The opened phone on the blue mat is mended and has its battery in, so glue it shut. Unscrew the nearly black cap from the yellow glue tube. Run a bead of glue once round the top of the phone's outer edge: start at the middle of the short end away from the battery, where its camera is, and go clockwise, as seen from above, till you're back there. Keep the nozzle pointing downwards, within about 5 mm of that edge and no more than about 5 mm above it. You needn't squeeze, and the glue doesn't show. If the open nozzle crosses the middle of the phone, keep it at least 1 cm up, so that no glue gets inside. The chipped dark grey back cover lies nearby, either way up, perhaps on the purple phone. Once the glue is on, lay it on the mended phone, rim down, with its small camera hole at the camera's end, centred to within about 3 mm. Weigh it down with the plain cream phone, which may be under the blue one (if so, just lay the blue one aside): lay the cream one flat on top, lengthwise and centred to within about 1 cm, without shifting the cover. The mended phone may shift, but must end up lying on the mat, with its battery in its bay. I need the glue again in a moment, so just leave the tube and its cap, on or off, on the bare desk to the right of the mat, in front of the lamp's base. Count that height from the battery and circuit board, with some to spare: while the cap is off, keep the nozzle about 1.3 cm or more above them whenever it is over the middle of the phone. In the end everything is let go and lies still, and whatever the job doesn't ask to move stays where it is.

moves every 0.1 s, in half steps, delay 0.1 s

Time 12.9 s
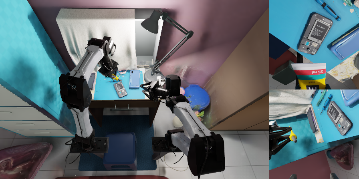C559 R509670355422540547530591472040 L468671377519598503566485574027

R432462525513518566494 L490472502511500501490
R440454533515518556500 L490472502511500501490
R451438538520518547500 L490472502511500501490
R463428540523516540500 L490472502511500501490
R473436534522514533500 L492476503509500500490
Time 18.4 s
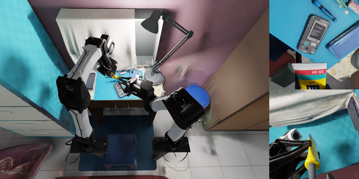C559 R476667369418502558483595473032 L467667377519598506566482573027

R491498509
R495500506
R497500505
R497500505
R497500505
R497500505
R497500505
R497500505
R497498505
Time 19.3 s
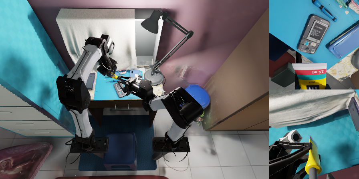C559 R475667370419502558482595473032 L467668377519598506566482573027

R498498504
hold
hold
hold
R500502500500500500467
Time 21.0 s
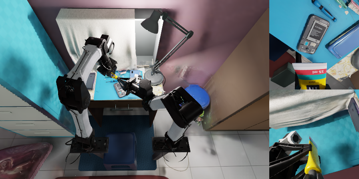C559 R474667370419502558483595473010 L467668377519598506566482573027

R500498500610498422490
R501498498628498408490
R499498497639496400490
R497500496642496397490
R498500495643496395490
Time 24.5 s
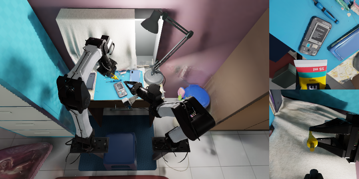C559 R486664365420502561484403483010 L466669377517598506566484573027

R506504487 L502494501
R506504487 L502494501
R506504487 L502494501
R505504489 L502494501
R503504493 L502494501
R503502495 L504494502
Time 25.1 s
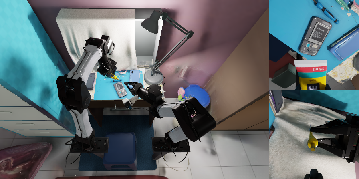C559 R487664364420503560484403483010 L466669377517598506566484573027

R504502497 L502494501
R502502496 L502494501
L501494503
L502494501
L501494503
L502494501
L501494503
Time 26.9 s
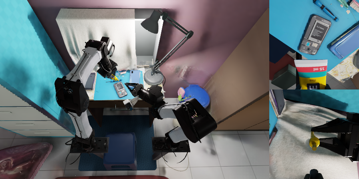C559 R488665362420503559486402487010 L467669375518598509568481570027

R530528497443512522491 L518510513551532513490
R530540497439512522491 L516510521556532513490
R530544497435512520491 L516512523556532513490
R531546495434512522491 L517510526558530512490
R530546492434512522491 L519506529558530512490
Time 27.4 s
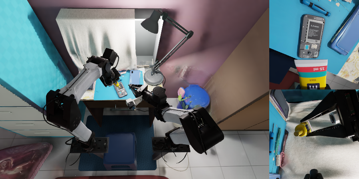C559 R493666361422508562498401510010 L470673369516595527581472552027

R528548489433510524491 L521502530560532513490
R527550486432510523491 L520498532561532511490
R525548485432510523491 L521496530561532511490
R526548483432508523491 L522494528561530511490
R526548483432508523491 L526490528563530512490
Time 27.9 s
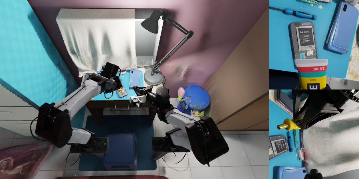C559 R500671360425518564515411543010 L474679367519584550591466522027

R526550482432508523491 L526488528564530510490
R523548480432508523491 L526486528564530510490
R521544479433508524491 L527482526565530509490
R521544479433508524491 L528478525565530509490
R521540479434508526491 L529474523565530507490
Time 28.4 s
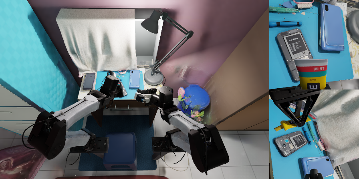C559 R506678358426529561530433568010 L477685364526570567595471494027

R521534479434508526491 L530470521567530508490
R519530478436506527491 L533468520567532508490
R518526480438506528491 L533466518568532506490
R516520481441506527491 L532466517566532505490
R507510486455502521491 L529466518553524501490
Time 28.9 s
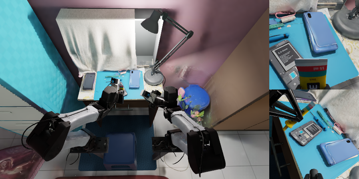C559 R512684355426538556542461582010 L480689363535553577594481470027

R502510486460500519491 L525464517549522499490
R502508487464500516491 L523460517546520497490
R504510491464502516491 L518472513541518497490
R504508491466502515491 L512478512538516498490
R501504494472500511491 L509472513533512496490
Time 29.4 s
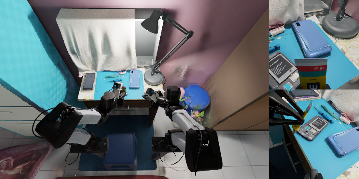C559 R515687353424542550548484586010 L483692363545539580588493454027

R501504494474500512491 L507470512533512496490
R503502495474500512491 L508468511533512496490
R503502495477500511491 L505476509529510499490
R498500495482500509491 L504474506523508498490
R495498496486498507491 L503466508522504495490
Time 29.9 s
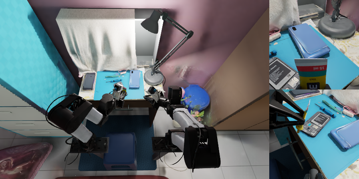C559 R516688352423544547550494586010 L484693364550532580585499448027

R495498497488498506491 L501468507518502495490
R495498497488498506491 L500478504513502495490
R496496500491498505491 L498484504510500498490
R496496500491498505491 L498486504510500498490
R496496500491498505491 L496488503509500500490
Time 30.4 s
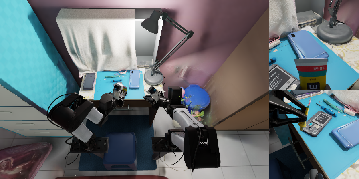C559 R516689352423544546550496587010 L485691364552528581584500446027

R496496500491498505491 L496488503509500500490
R496496500491498505491 L496488503509500500490
R496496498491498505491 L496488503510500498490
R496498498494500504491 L496488503510500498490
L498490504507500499490
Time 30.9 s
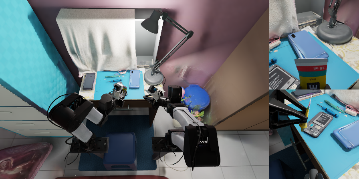C559 R515688352422544545549499587010 L485691364552527581584500446027

L497490505507500499490
L498490504507500499490
L498490504505500498490
L498490504505500498490
L498490504505500498490
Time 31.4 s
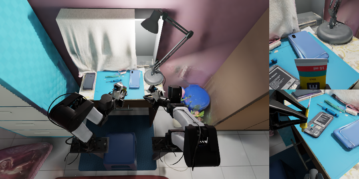C559 R515688352422544544550501587010 L485691364552527581584501446027

L498490504505500498490
L498490504505500498490
L498490504505500498490
L500490504
L501492503
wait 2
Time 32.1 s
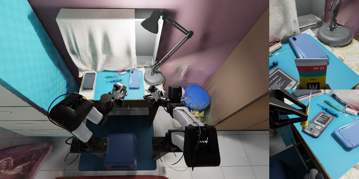C559 R515688352422544544550501587010 L484689365552525582584501446027

hold
hold
hold
hold
hold
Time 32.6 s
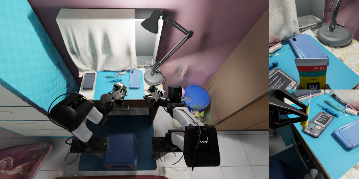C559 R515688352422544544550501587010 L484689365552524582584501446027

hold
R503502504496500494491
R504500511492502489491
R508498524484506479491
R512498535478512467491
R518504537471514459491
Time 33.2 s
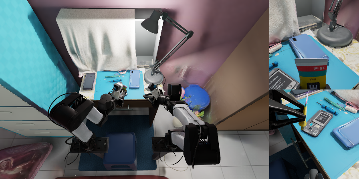C559 R515687353423547543550503586010 L484689365552524582584501446027

R523514535466516455491
R529522532462518451491
R531522528460518450491
R533522524460518450491
R534520523460520450491
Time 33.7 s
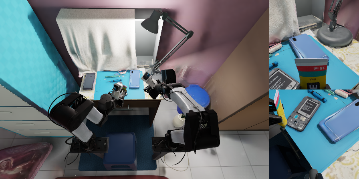C559 R517685364441572537557505582010 L484689365552524582584501446027

R536528522458520449491
R538532523458520449491
R539538525458520449491
R540538523459520447491
R540538523459520447491
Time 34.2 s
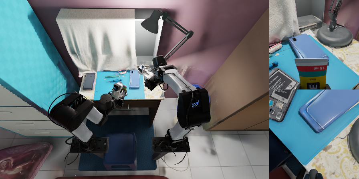C559 R519687372463589525565506576010 L484689365552524582584501446027

R542536522461520448491
R542538518462518451491
R541540511462516453491
R535528497471512464491
R530530483478508472491
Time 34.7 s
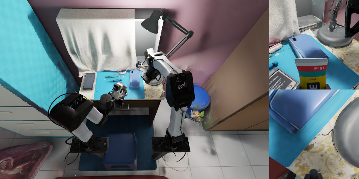C559 R523694382490599507574503567010 L484689365552524582584501446027

R526528477485504480491
R521530484490502484491
R518534486489502486491
R517536488490502489491
R515536487490500489491
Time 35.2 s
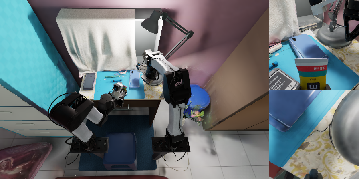C559 R525697382497600502576501565010 L484689365552524582584501446027

R515534487492500489491
R513534486494500490491
R513532486494500490491
R513528486494500490491
R511520490494500490491
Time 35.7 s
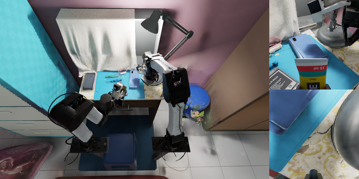C559 R525701382497600501576501565010 L484689365552524582584501446027

R512518488494500490491
R513516486494500490491
R513516486494500490491
R513516486494500490491
R513516486493500492491
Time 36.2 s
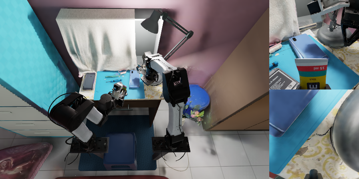C559 R525702382497600502576501565010 L484689365552524582584501446027

R512516484493500492491
R512516484493500492491
R512514484493500492491
R512514484493500492491
R513512486493500492491
R511514485493500492491
R511514485493500492491
R511512485493500492491
R511512485493500492491
R511512485493500492491
R511512485493500492491
R511512485493500492491
R511512485493500492491
R511512485493500492491
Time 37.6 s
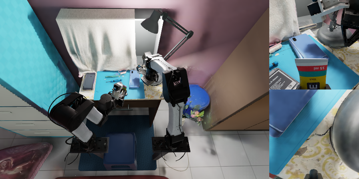C559 R525702382498600502576501565010 L484689365552524582584501446027

R508508488494498495491
R504504491
R503500495
R502500496
R502500496
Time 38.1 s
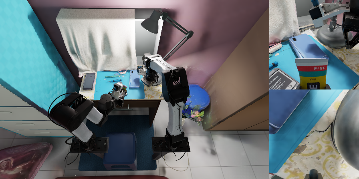C559 R526703381501600499576500565010 L484689365552524582584501446027

R500504496 L496506503
R500508496 L495510506497498501490
R500510496 L495510506
R501512498 L498504508499498502490
R499514502 L498506508
R498514504 L497506510499498502490
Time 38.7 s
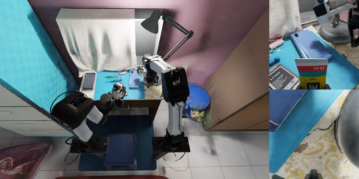C559 R527705379501600497576501565010 L483692365550527582585501447027

R497516505 L499506511
R497518505 L501500512500498500490
R497514507 L501498512
R498516508 L502496510
R498516508 L503500508
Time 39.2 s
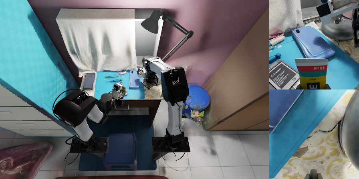C559 R527708379501600497576501565010 L482694366549529582586501448027

R497514505 L504502506
R497516507 L505494509
R498516508 L506486510
R498518508 L506484512
R497518505 L506486512505498498490
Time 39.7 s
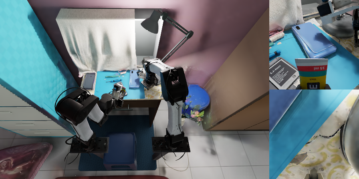C559 R527711379501600497576501565010 L482696367549531582586501449027

R498516508 L504488511
R498518508 L505488509
R500500500500500500491 L500500500500500500490
hold
R500498500
hold
R499494502
R499492502
R499492502
R499492502
R499492502502500501517 L501500507
R499492502502500501517 L503500512
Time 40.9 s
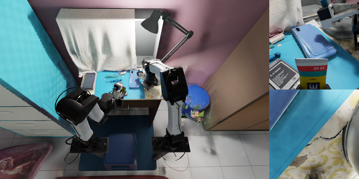C559 R527712379501600497576501565011 L482696367549531582586501449027

R499492502502500501514 L505500518
R499492502 L508500521
R499492502 L506502516
R499492502 L506506512499500502490
R499492502 L504504506
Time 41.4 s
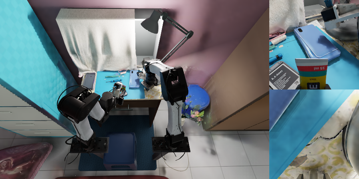C559 R527712379501600497576501565025 L482697370547531582587501450027

R499492502 L506500505
R499492502 L500498500
R498492504 L496496498500498500490
R498492504 L492496494
R500492504 L487496490
R500492504 L488496488
R500492504 L487494490
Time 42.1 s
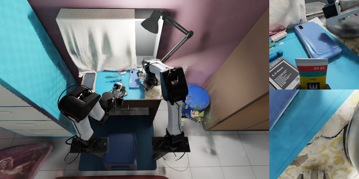C559 R527712378501600496576501565025 L481698369547532582587501450027

R500492504 L486494491500498500490
R500492504 L486494491
R500492504 L485494490500496500490
R500492504 L485496490
R500494504 L485496490
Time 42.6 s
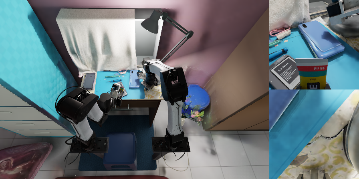C559 R527711378501600496576501565025 L479698368545533583588501452027

R498496504 L484496492500496500490
L485494495
L488494497
L490494502503496499490
L495496506
